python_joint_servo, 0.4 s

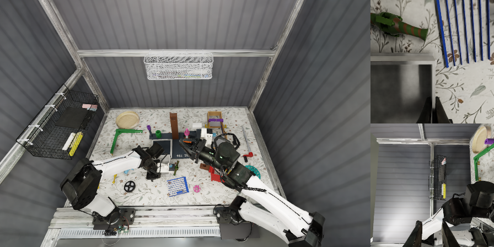R joints 42 48 43 6 -15 90, 212 -45 358, 52 85 1, 0 1 -100, 24. L joints -40 92 52 -43 11 47, 195 96 37, -3 -23 -97, -100 -2 4, 3. Camera -119 -55 894, 63 0 -78, -1 -100 -1
right.servo_j([0.733, 0.841, 0.754, 0.110, -0.259, 1.568])
right.gripper.move(0.024)
left.servo_j([-0.704, 1.609, 0.906, -0.753, 0.198, 0.826])
left.gripper.move(0.003)

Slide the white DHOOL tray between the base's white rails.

left.servo_j([-0.719, 1.585, 0.896, -0.765, 0.182, 0.811])
left.gripper.move(0.000)
